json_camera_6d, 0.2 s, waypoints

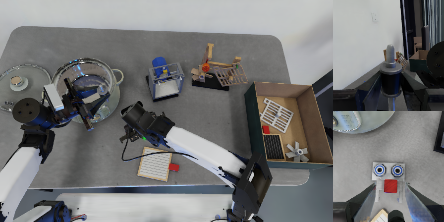R -99 52 786, -31 -1 95, 84 -47 26, 39. L -180 -54 623, 87 -46 20, 50 84 -23, 26. Camera 852, 6 -42 -90
{"right": {"position": [-0.099, 0.052, 0.786], "rotation": [-0.440, -0.884, -0.155, 0.844, -0.466, 0.264], "gripper": 0.039}, "left": {"position": [-0.180, -0.054, 0.623], "rotation": [0.062, -0.299, -0.952, 0.498, 0.836, -0.230], "gripper": 0.026}}

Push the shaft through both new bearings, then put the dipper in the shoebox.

{"right": {"position": [-0.103, 0.051, 0.796], "rotation": [-0.440, -0.884, -0.157, 0.844, -0.467, 0.264], "gripper": 0.040}, "left": {"position": [-0.180, -0.054, 0.623], "rotation": [0.062, -0.299, -0.952, 0.497, 0.837, -0.230], "gripper": 0.000}}
